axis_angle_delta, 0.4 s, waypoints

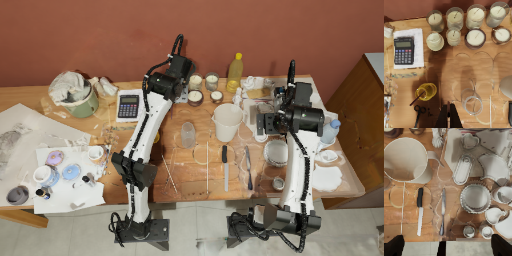R 271 -266 319, 47 -1 -88, -2 -100 0, 94. L 426 76 321, 58 8 -81, -3 -99 -12, 3. Camera -139 13 1000, 52 0 -85, -4 -100 -2

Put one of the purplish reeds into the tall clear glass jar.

left position: -1.9 -3.3 1.8; rotation: -0.71 -0.04 -0.70 7.3; gripper: 0.0
